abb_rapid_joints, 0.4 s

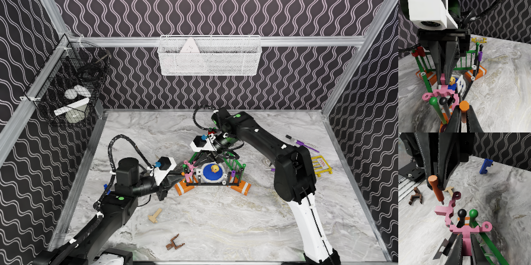R joints 32 135 122 -68 -60 -80, 333 75 157, -38 78 -50, 90 45 1, 10. L joints -10 62 25 11 51 20, 264 125 181, 43 -86 -28, -90 -45 0, 9. Camera -125 56 891, 63 1 -78, 0 -100 -1
T_ROB_R: MoveAbsJ [32.4,134.9,121.6,-67.7,-60.2,-80.0], vmax, fine, tool0;
T_ROB_R: g_MoveTo 9.6;
T_ROB_L: MoveAbsJ [-9.7,62.0,25.5,11.1,51.0,19.8], vmax, fine, tool0;
T_ROB_L: g_MoveTo 8.7;

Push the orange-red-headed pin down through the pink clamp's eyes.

T_ROB_R: MoveAbsJ [33.2,134.9,119.9,-63.7,-60.2,-77.1], vmax, fine, tool0;
T_ROB_R: g_MoveTo 0.0;
T_ROB_L: MoveAbsJ [-6.9,61.4,25.7,8.3,54.1,22.2], vmax, fine, tool0;
T_ROB_L: g_MoveTo 0.0;
